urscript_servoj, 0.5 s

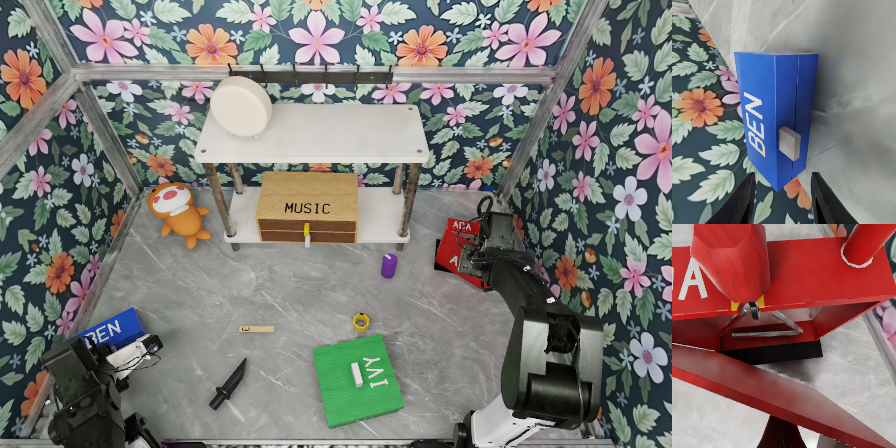R joints -10 90 59 -22 6 8, 397 -394 114, 56 -21 -80, -33 -94 2, 0. L joints 38 26 13 -29 4 91, 177 431 82, 62 41 -67, -55 -38 -74, 42. Camera -130 -44 883, 64 -1 -76, 0 -100 1
servoj([-0.1693, 1.5706, 1.0246, -0.3814, 0.1043, 0.1353]) # right
rq_move(255) # right
servoj([0.6680, 0.4503, 0.2285, -0.5015, 0.0729, 1.5956]) # left
rq_move(143) # left

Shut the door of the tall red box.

servoj([-0.2445, 1.6663, 1.1422, -0.3357, -0.0170, -0.0024]) # right
rq_move(142) # left
